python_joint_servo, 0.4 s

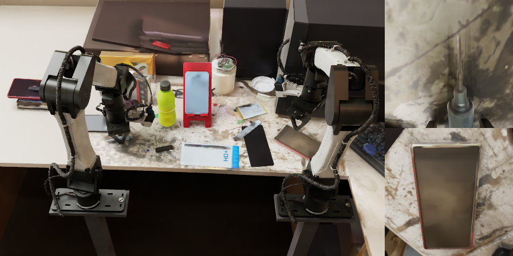R joints 1 84 63 -68 0 -51, 246 -304 113, 1 0 -100, 79 -62 1, 93. L joints -12 93 47 -44 0 64, 244 260 15, 1 0 -100, -97 -24 -1, 33. Camera -661 4 1019, 69 2 -73, 3 -100 0
right.servo_j([0.021, 1.469, 1.097, -1.186, -0.005, -0.886])
right.gripper.move(0.093)
left.servo_j([-0.202, 1.623, 0.822, -0.765, 0.001, 1.122])
left.gripper.move(0.033)

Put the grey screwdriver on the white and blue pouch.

right.gripper.move(0.094)
left.servo_j([-0.202, 1.622, 0.827, -0.780, 0.000, 1.121])
left.gripper.move(0.034)
